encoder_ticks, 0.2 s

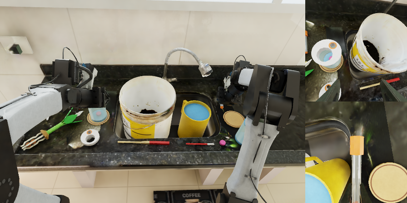R joints -18 126 91 -32 -6 -4, 483 -371 81, 40 -1 -92, -21 -97 -8, 13. L joints -3 80 52 -18 18 -4, 380 160 209, 65 -33 -69, -21 -94 26, 64. Camera -120 6 702, 70 -6 -71, -4 -100 4
1839,3478,3080,1681,1977,2004,13,2019,2963,2644,1841,2249,2002,64

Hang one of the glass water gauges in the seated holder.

1859,3288,2912,1721,1935,1971,7,2009,3055,2829,1728,2360,1983,53
